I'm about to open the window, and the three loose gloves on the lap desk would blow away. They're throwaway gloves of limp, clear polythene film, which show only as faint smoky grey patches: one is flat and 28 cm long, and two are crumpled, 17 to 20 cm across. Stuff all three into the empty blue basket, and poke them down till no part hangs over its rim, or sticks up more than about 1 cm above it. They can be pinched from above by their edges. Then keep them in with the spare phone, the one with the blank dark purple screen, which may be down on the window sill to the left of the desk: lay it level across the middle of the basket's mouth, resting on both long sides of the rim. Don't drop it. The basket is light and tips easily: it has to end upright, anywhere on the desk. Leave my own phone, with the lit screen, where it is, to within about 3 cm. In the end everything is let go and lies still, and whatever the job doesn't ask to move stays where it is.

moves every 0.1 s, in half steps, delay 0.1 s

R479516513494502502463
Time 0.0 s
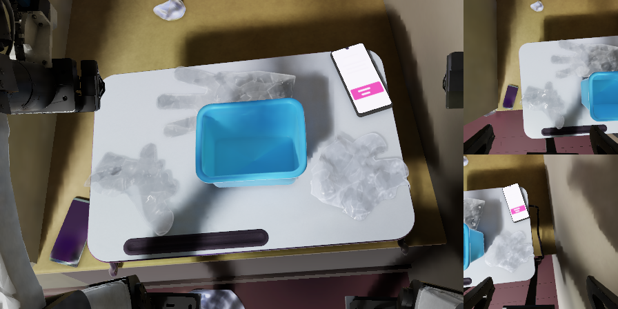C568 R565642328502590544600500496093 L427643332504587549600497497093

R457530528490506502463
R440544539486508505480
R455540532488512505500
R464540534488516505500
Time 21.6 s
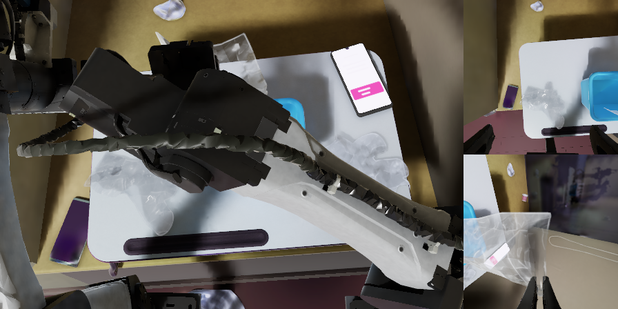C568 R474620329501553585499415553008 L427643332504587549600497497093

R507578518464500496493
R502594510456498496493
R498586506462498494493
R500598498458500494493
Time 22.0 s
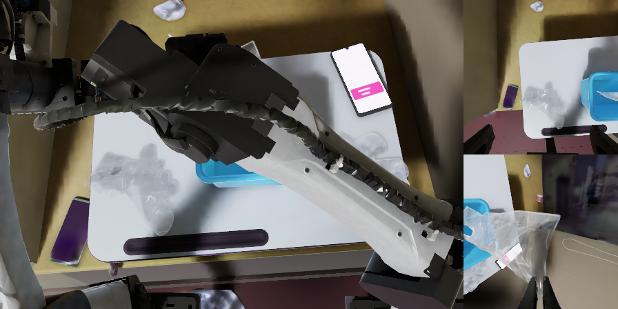C568 R477628332501566575500425566008 L427643332504587549600497497093

R501604488456498494493
R503590486462500496493
R508588490460500496493
R508580494460502500493
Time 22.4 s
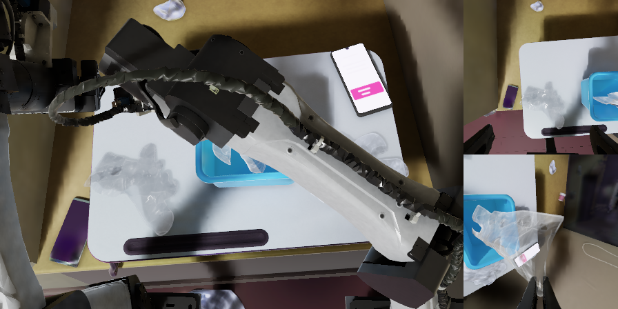C568 R477641332502579562497438579008 L427643332504587549600497497093

R508584508458502500493
R507590522456502496493
R501590528460500496493
R499588530464496494493
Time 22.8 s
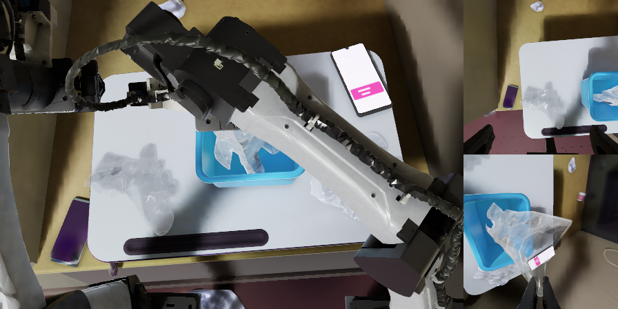C568 R479650334502588548501452588008 L427643332504587549600497497093

R499578522468494496493
R499572522470494497493
R497572514468496500493
R496574510466496500493
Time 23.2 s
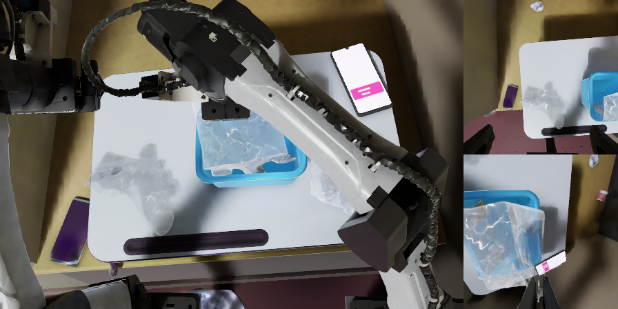C568 R480661339504594535500465594008 L427643332504587549600497497093

R496574498464496500493
R498570490462496500493
R501570480468496498493
R503572476472498497493
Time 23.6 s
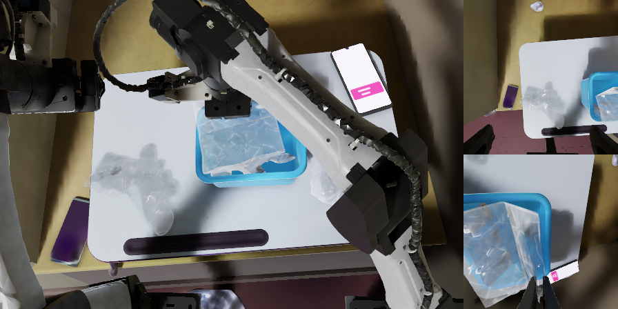C568 R480670341503597523500477597008 L427643332504587549600497497093

R507576474478498497493
R507570478482498499493
R505560482488498503493
R503546486494498506493
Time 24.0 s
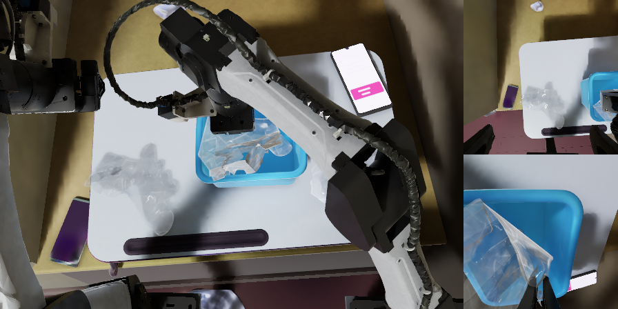C568 R481684337507599511499489599008 L427643332504587549600497497093

R502524490496498506493
R498520496500500508493
R496520500500500506493
R502526496
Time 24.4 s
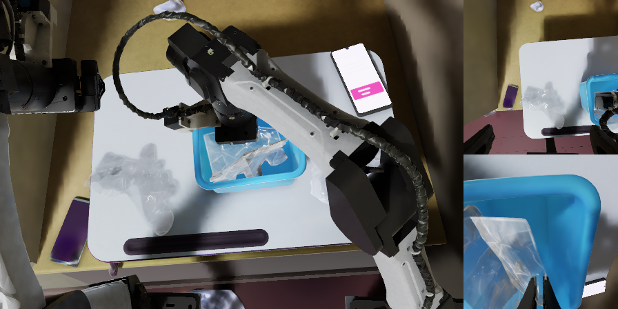C568 R482690336506599510498490599008 L427643332504587549600497497093

R502518498
R502514498
R502512498
R504516498
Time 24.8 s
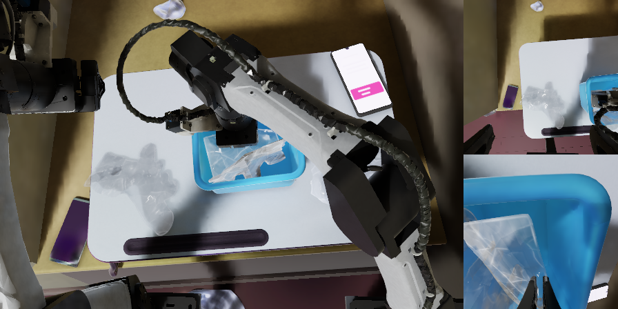C568 R481693336505599512499488599008 L427643332504587549600497497093

R506518496
R506520496
R506520496494500500493
R506516496494500500493
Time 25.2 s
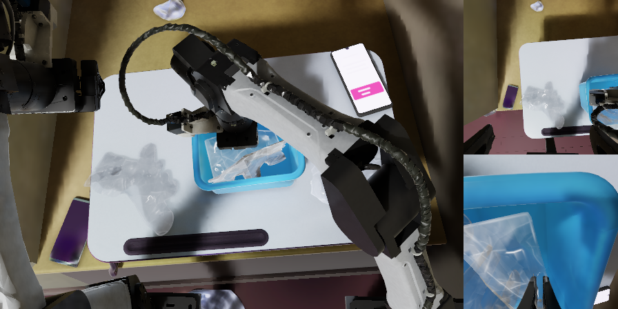C568 R481696337504599512499488599008 L427643332504587549600497497093

R506510496494500500493
R506508494494500500493
R508508492492498500493
R508508492492498498493
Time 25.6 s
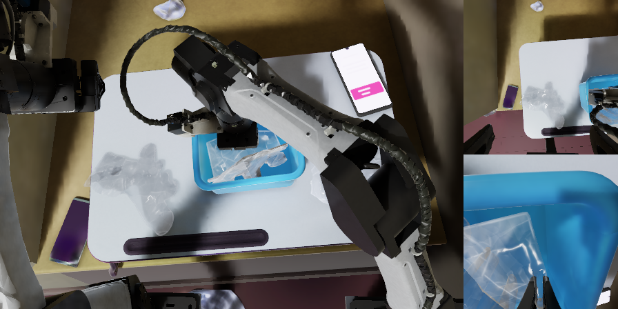C568 R481697337504599512499488599008 L427643332504587549600497497093

R508506492492500498493
R506504492494500498493
R506504494
R504504494
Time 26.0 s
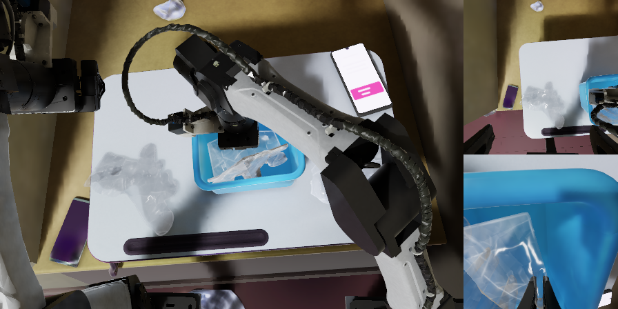C568 R481697337503599511499489599008 L427643332504587549600497497093

R504504496
R502504498
hold
hold
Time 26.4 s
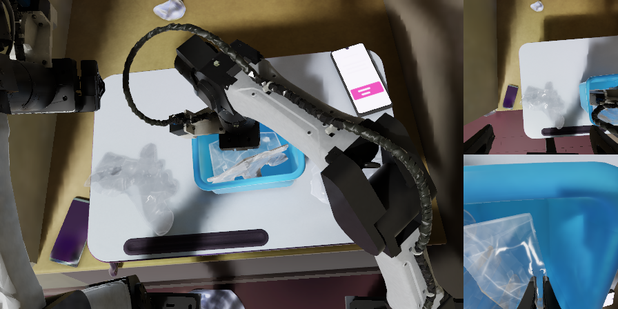C568 R482697336504599510499490600008 L427643332504587549600497497093

hold
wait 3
R500502502500500500519
R500500502500500500519
R498500502500500500515
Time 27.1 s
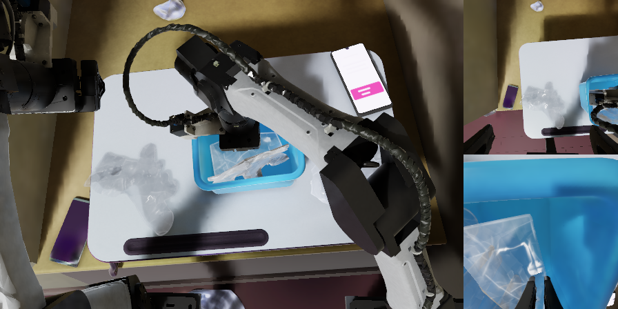C568 R482697336504599509499491600018 L427643332504587549600497497093

hold
hold
hold
R502448496498512502500
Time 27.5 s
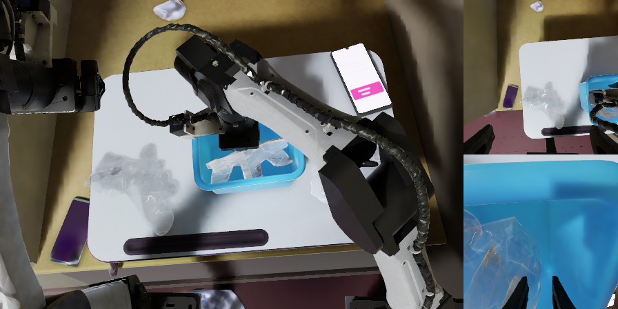C568 R482698336504599509499491600026 L427643332504587549600497497093

R502400492496524504500
R524386489494540504530
R551402478490550502530
R588456464484554497516
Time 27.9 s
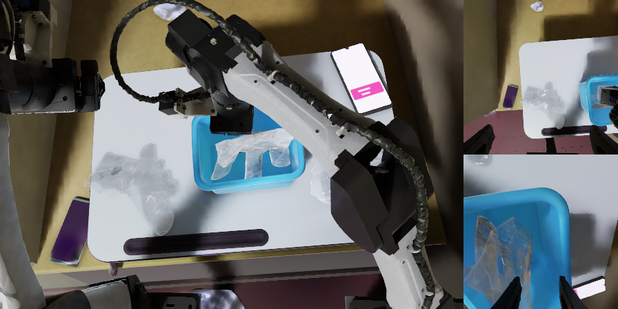C568 R480685338500599511506489599040 L427643332504587549600497497093

R602478461486554497500
R583482468494544500500
R577486472498542504500
R573492479500542504500
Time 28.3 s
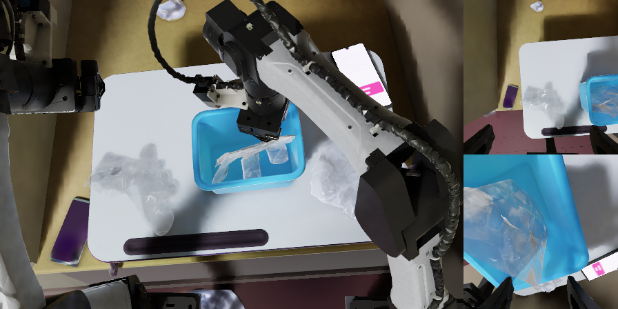C568 R495682335505600502533497594055 L427643332504587549600497497093

R567494483502536504500
R570494489504538506500
R572494489504540506500
R564496489504536506500
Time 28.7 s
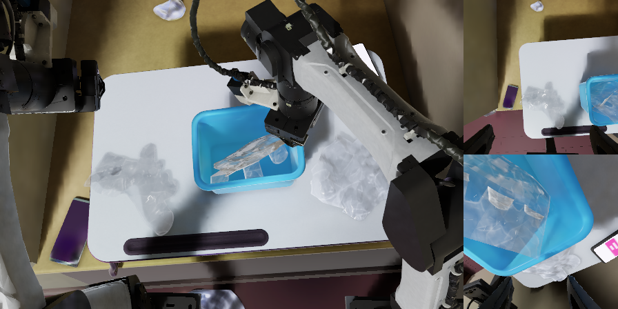C568 R508683332506600498550499587055 L427643332504587549600497497093

R568496491504540504500
R570502489504540504500
R561502487504536504500
R565506487504538504500
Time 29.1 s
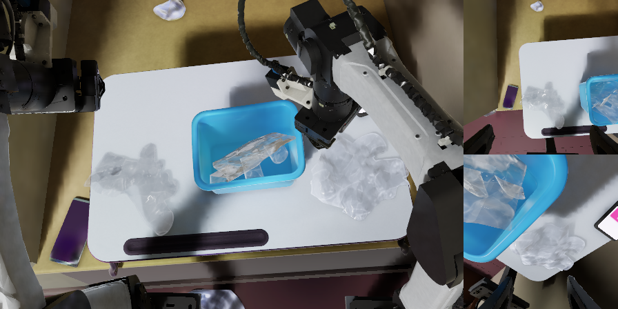C568 R520685331505600495567500575055 L427643332504587549600497497093

R566510489506542504500
R554510489504534504500
R556518491506534502500
R556524491508534502500
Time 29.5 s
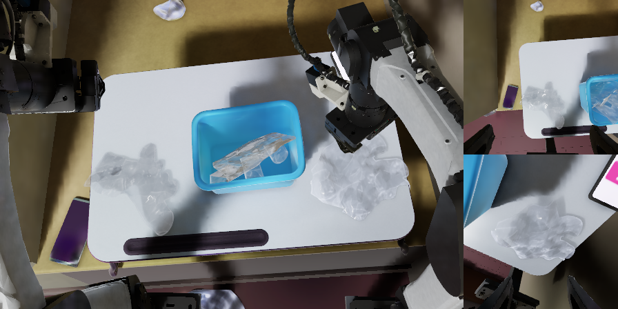C568 R531687329503600493580502560055 L427643332504587549600497497093

R562530489508536502500
R566536493508538502500
R558540497510536502500
R552542498510534502500
